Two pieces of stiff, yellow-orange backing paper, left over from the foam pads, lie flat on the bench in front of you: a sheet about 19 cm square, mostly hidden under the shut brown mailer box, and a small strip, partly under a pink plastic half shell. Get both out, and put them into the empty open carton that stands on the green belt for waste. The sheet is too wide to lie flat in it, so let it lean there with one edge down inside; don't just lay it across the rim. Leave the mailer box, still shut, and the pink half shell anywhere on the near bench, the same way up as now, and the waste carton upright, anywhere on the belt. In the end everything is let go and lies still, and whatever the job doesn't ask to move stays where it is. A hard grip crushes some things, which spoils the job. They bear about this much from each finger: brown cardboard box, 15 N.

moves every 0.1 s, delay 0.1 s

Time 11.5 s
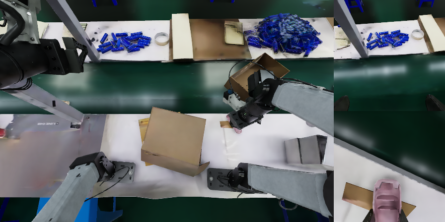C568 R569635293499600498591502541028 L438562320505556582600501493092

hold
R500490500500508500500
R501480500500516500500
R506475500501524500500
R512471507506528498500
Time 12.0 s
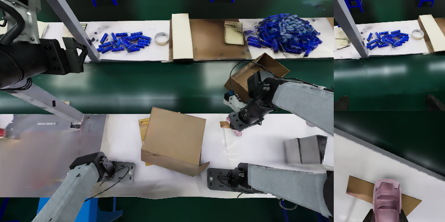C568 R568634290498600493594504535028 L438562320505556582600501493092

R519477503507530498500
R524483498506530498500
R528488493504530499500
R528491489503529499500
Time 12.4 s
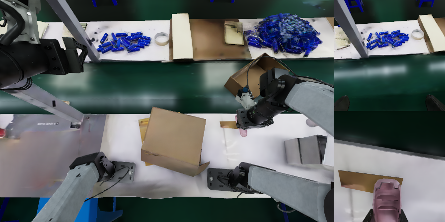C568 R574630288498600496600502508028 L438562320505556582600501493092

R528493487503529499500
R526494485503528499500
R523505485502525499500
R519515487502522499500
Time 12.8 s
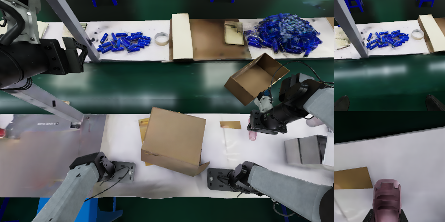C568 R583629284498600498598501479028 L438562320505556582600501493092

R512517492501515500500
R505515494500509500500
R502511497499505501500
R501506497500504501500
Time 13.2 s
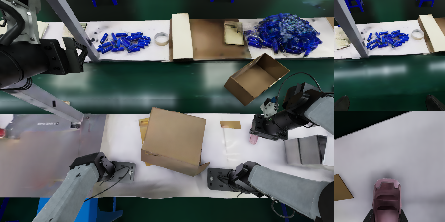C568 R586634282499600499594501467028 L438562320505556582600501493092

R502503498500504500519
R502501498500504500519
R502500499500503500510
R502500499500503500500
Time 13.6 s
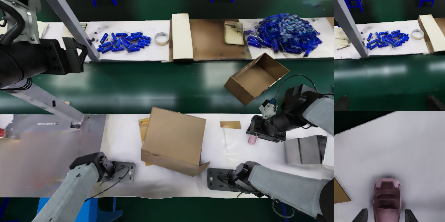C568 R586636281499600498594501467046 L438562320505556582600501493092

R502500499500503500500
R502500500
R501486500500507500500
R501473500500511500500
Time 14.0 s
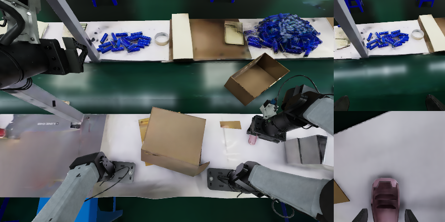C568 R586636281498600498593501464046 L438562320505556582600501493092

R503467505502517498500
R507465513506522496500
R503472513505525496500
R498477513504526497500
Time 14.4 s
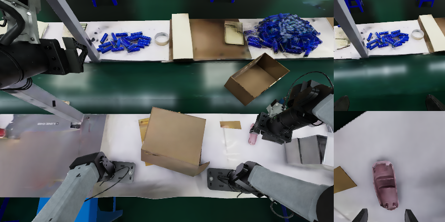C568 R585629280497600495586501450046 L438562320505556582600501493092

R493482514504527497500
R489484516505527497500
R486487517504528497500
R484488518504528497500
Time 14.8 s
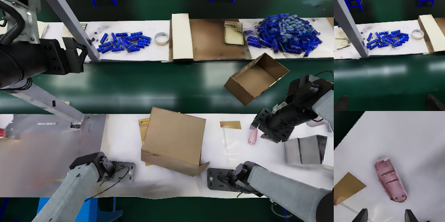C568 R582626281497600495571499429046 L438562320505556582600501493092

R482489518504529498505
R482490518504530498505
R482490518504530498500
R482490518504530498500
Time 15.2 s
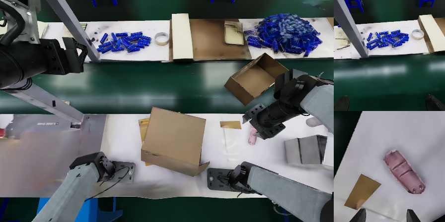C568 R576625285498600496550497413050 L438562320505556582600501493092

R483491517503528499500
R485492516503525499500
R487493514502522499500
R491493511502515500500
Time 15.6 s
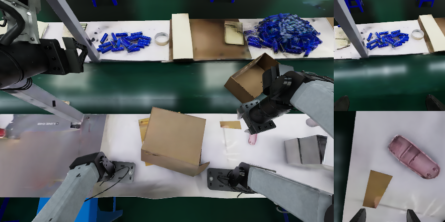C568 R571625288499600496526497403050 L438562320505556582600501493092

R493493511502512500500
R492493511503511500500
R491494511502510500500
R490494511502511500500
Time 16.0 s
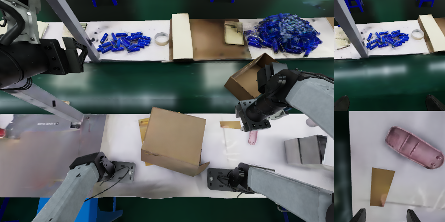C568 R569625289500600496512496401050 L438562320505556582600501493092

R490494512502510500500
R493493511503507500500
R496493510503504500500
R497494509503502500500
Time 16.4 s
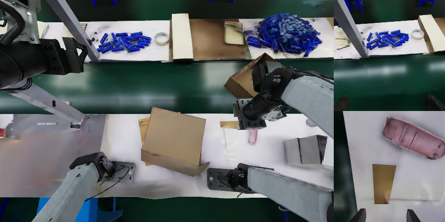C568 R567625290500600496503496400050 L438562320505556582600501493092

R497494509
R497494508
R497494508503499500500
R498495507
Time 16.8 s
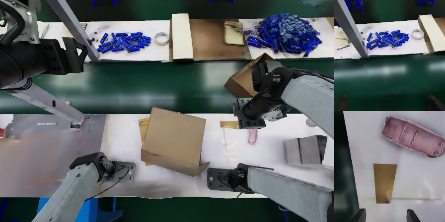C568 R566624291500600497501497400050 L438562320505556582600501493092

R499496505
R499498502
hold
hold
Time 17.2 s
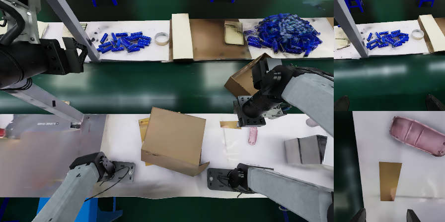C568 R566623292500600498502498400050 L438562320505556582600501493092

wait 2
R500513499501501500508
R500524498502503500508
R500532491499504500500
R499529485496504500500
R499525487496502500500
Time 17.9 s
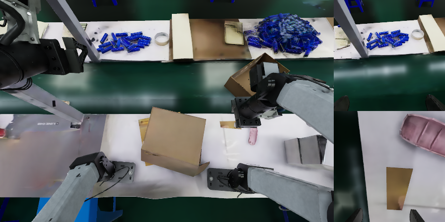C568 R566629294500600504500505400057 L438562320505556582600501493092

R500522488496501500500
R500521488496501500500
R500516488495501500500
R500514486495501500500
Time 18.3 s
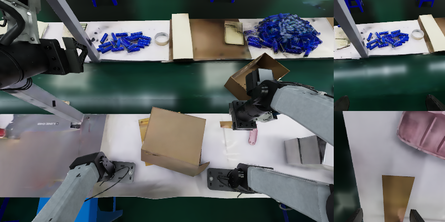C568 R566634294500600505498505400057 L438562320505556582600501493092

R499513486494500500500
R499513485494500500500
R499513485494500500500
R500513484494500500500
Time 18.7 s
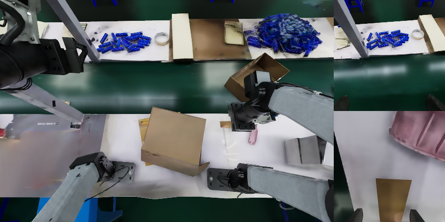C568 R566636293500600502498503400057 L438562320505556582600501493092

R500513484494500501500
R500511486495500500500
R500508488496500500500
R500508488496500500500
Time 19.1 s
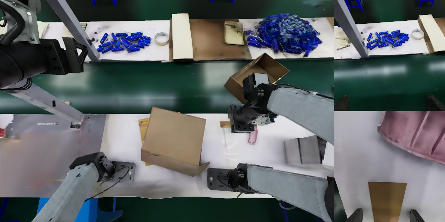C568 R566637291500600501498501400057 L438562320505556582600501493092

R500508489496500500500
R500507488496500500500
R500507488496500500500
R500507489496500500500
R500507489496500500500
R500507489496500500500
R500507489496500500500
R500507489496500500500
R500507489496500500500
R500507489496500500500
R500508487495500500500
R500509485495500500500
R500509485495500500495
R500509485495500500495
R500509486495500500495
R500509486495500500495
R500509486495500500495
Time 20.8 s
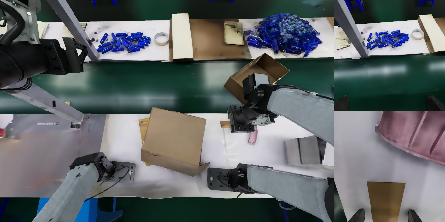C568 R566637291500600501498501400052 L438562320505556582600501493092

R500509487495500500495
R500509487495500500495
R500509487495500501495
R500509487495500501495
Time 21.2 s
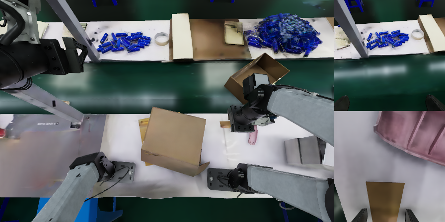C568 R566637291500600501498501400046 L438562320505556582600501493092

R499509487495500500495
R499509488495500500495
R500509488495500501495
R500508488495500501495
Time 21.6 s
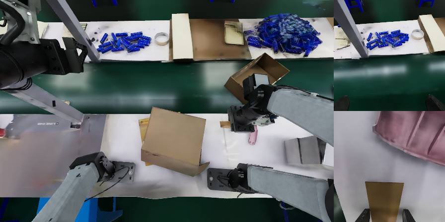C568 R566637291500600501498501400040 L438562320505556582600501493092

R500508488495500501495
R499508488495500501495
R499508488495500501495
R499508488495500501495
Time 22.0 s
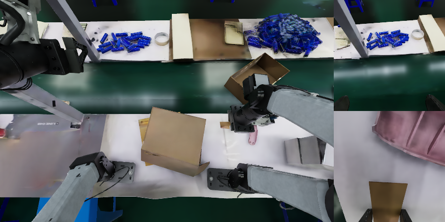C568 R566637291500600501498501400034 L438562320505556582600501493092

R499508488495500501495
R499508488495500501495
R499508488495500501495
R499508488495500501495
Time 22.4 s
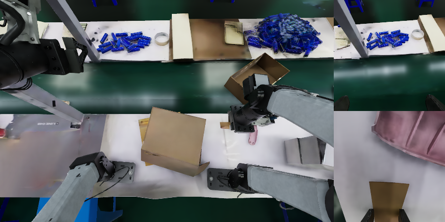C568 R566637291500600501498501400031 L438562320505556582600501493092

R499508488495500501508
R499508488495500501500
R499508489495500501500
R499508489495500501500
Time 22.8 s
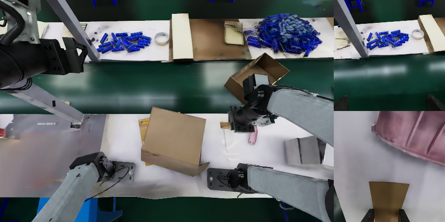C568 R566637291500600501498501400030 L438562320505556582600501493092

R499508489495500501500
R499508489495500501500
R499508489495500501500
R499508489495500501500
R499508489495500501500
R499508489495500501500
R499508489495500501500
R499508488495500501500
R499508488495500501500
R500498493495495500500
R500488498496491500500
R501470502497487500500
R503452512502485499500
R505438519506483499500
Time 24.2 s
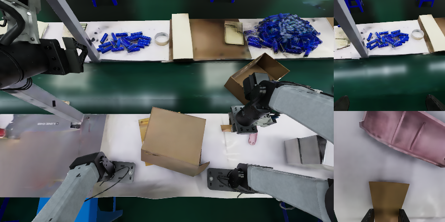C568 R565633287499600492505492400030 L438562320505556582600501493092

R506431522509482498500
R512444530509483498500
R517459536508483498500
R520471536505484498500
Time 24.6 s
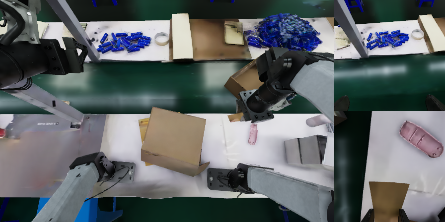C568 R567614294500600497520497402030 L438562320505556582600501493092

R523483535502485498500
R525490537502486498500
R526493538502487498500
R526494539501487498500
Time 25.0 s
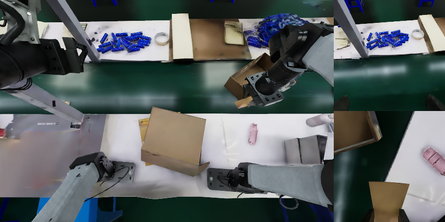C568 R573610307500600500533500406030 L438562320505556582600501493092

R526494539501488498500
R526495540502488498500
R526495539502488498500
R526495538502488498500
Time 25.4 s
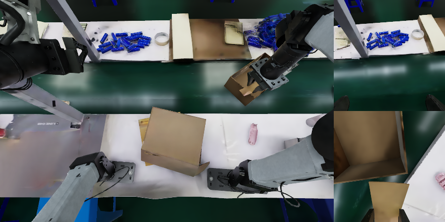C568 R580610320500600501543501410030 L438562320505556582600501493092

R526495539502488498500
R526500538501488499500
R526505538501487499500
R524509535501488499500
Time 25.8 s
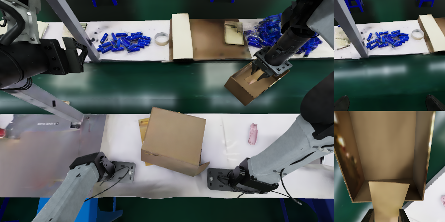C568 R587611334500600503552502415030 L438562320505556582600501493092

R518519524501491499500
R512529514501494499500
R509534508501497499500
R506528499
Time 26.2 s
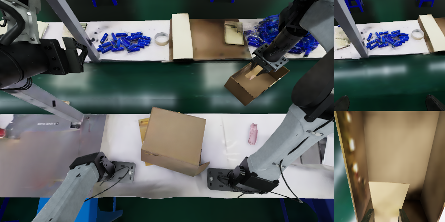C568 R591618343501600506559504419030 L438562320505556582600501493092

R505528495497499501500
R505525496
R505525495
R504524494497500501500
